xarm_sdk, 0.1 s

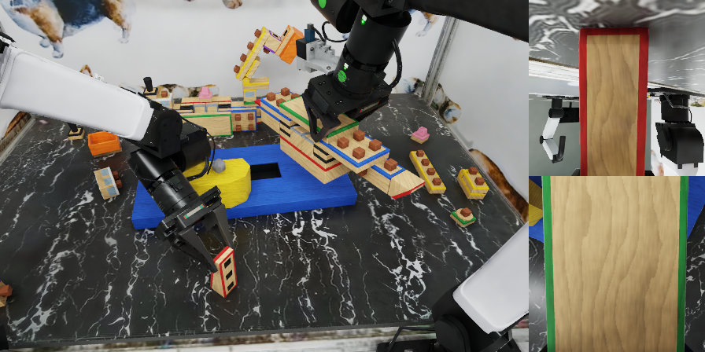R 281 -168 208, 26 13 -96, 49 -87 2, 64. L 137 13 82, -61 -58 -54, 70 -72 -1, 32. Camera -158 -35 505, 74 -4 -67, -6 -100 0
right.set_servo_cartesian([281.4, -167.6, 207.9, 178.8, -17.0, 29.9])
right.set_gripper_position(586)
left.set_servo_cartesian([137.3, 13.3, 81.6, -178.5, 57.1, 45.3])
left.set_gripper_position(298)

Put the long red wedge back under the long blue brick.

right.set_servo_cartesian([281.4, -167.6, 208.0, 178.9, -17.0, 30.0])
right.set_gripper_position(216)
left.set_servo_cartesian([137.6, 13.3, 87.4, -178.4, 57.0, 45.4])
left.set_gripper_position(0)
